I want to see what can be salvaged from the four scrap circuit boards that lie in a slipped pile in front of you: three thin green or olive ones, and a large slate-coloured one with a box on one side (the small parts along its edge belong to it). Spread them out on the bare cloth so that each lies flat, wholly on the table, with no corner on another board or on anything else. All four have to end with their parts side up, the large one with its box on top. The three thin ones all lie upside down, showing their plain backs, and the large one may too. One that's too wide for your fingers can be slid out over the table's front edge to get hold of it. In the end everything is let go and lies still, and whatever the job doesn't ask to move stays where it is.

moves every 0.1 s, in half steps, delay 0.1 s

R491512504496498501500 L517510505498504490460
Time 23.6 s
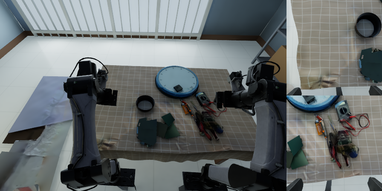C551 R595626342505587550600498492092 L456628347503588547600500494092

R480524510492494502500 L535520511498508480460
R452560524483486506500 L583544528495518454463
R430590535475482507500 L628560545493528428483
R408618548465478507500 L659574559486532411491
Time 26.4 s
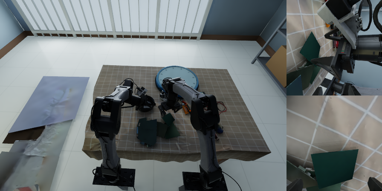C551 R543694367498599485592508539092 L517670367591541495541409499036

R500496502
hold
hold
hold
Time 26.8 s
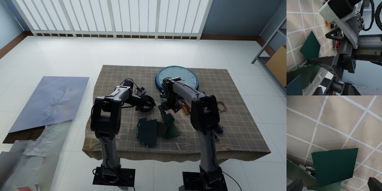C551 R543693366498599484592508539092 L517670367591541495541409500036

hold
hold
R500510498 L502500502
R499520496 L504500501
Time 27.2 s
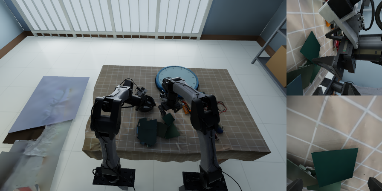C551 R543693366498599484592508538092 L517670367591541495541409499036

R496534493500500498500 L508502500
R496548491 L512502498
R494548493 L516504497
R493546497 L518506498
R494540501 L518506500
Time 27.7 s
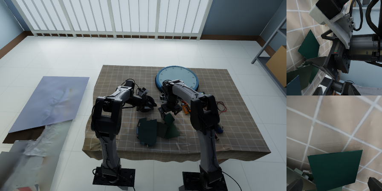C551 R543698364499598482592508538092 L519671366591541493541409499036

R494540501 L517504503
R496536501 L513502505
R496534499 L509500506502494502500
R496528499 L504496509504494501500
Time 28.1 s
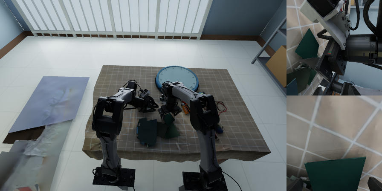C551 R543701364499599483592508538092 L521672365591540492541409500036

R496524499 L502496508504494501500
R496520499 L500494508504496501500
R497520496 L499494506504496501500
R497520496 L499492506505496503500
